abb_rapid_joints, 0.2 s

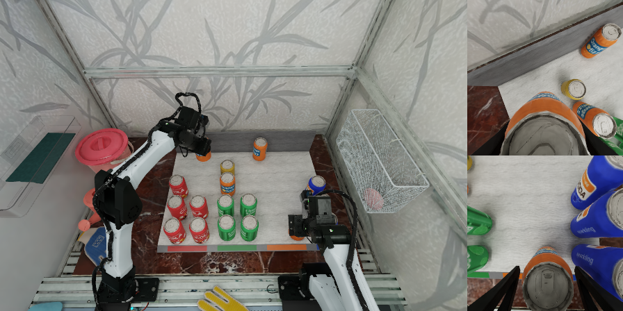R joints 1 39 30 -49 0 -1, 193 -302 112, 52 1 -85, 2 -100 0, 80. L joints -26 121 117 -53 0 0, 483 75 205, 50 -24 -83, -43 -90 1, 65. Camera -130 -57 877, 64 0 -77, -1 -100 -1
T_ROB_R: MoveAbsJ [1.0,39.2,29.5,-49.1,0.2,-0.6], vmax, fine, tool0;
T_ROB_R: g_MoveTo 79.9;
T_ROB_L: MoveAbsJ [-25.5,120.8,117.1,-53.3,0.0,0.0], vmax, fine, tool0;
T_ROB_L: g_MoveTo 65.3;

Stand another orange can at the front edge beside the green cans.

T_ROB_R: MoveAbsJ [1.1,40.4,36.3,-56.4,0.3,-0.3], vmax, fine, tool0;
T_ROB_R: g_MoveTo 81.1;
T_ROB_L: MoveAbsJ [-27.9,116.3,120.7,-55.8,0.7,0.9], vmax, fine, tool0;
T_ROB_L: g_MoveTo 49.7;
